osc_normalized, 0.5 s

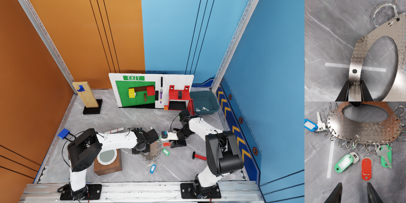R 237 -175 58, -9 49 -87, 99 10 -5, 39. L 220 6 14, 21 4 -98, 10 -99 -2, 20. Camera -123 -69 888, 64 0 -77, -1 -100 -1

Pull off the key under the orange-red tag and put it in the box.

[0.001, 0.014, -0.087, -0.025, 0.059, -0.006, 0.17, 0.000, 0.000, 0.000, 0.000, 0.000, 0.000, 0.77]
